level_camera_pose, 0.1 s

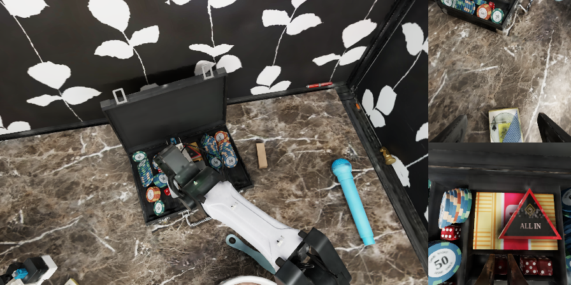R -80 742 307, -19 83 53, 93 -1 36, 15. L -317 649 27, 47 75 46, 71 -1 -71, 80. Camera 766, 0 88 48, 100 0 0
R480685327481583553593499536015 L421662257547575546571499429080

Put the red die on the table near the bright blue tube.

R480682326480583552593499537004
